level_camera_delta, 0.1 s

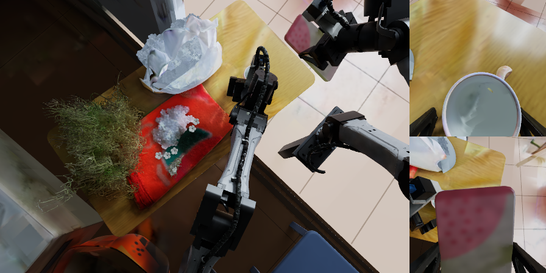R 271 593 336, -40 83 39, 61 -8 79, 82. L 143 770 304, 11 69 72, 99 2 -16, 92. Camera 795, 0 99 16, 100 0 0

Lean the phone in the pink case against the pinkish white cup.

R500500500500500500490 L485432467505496493501
